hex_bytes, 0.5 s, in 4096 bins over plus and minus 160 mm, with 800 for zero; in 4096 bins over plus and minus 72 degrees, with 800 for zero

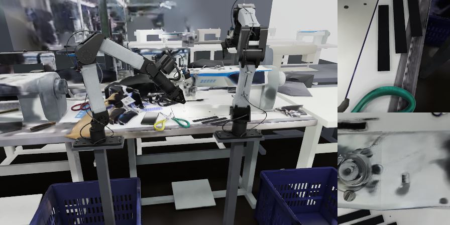R 325 199 1221, -4 87 48, 99 -1 11, 85. L 59 376 1056, 64 72 25, 35 1 -94, 31. Camera 510, 0 38 92, 100 1 0

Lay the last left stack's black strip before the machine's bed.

8008008008008008001128017FF8017FC803801AC1
